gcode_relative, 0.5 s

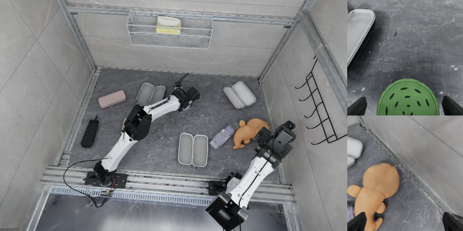R 197 -469 202, 58 -49 -65, -64 -77 1, 93. L 471 -21 52, 61 18 -77, 27 -96 -2, 93. Camera -180 -24 985, 51 2 -86, 7 -100 2

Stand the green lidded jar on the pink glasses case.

T1 G91 G1 X0.0 Y0.0 Z0.0 A0.0 B0.0 C0.0 S93.5
T2 G91 G1 X-0.2 Y0.4 Z0.5 A0.0 B0.0 C0.0 S93.6
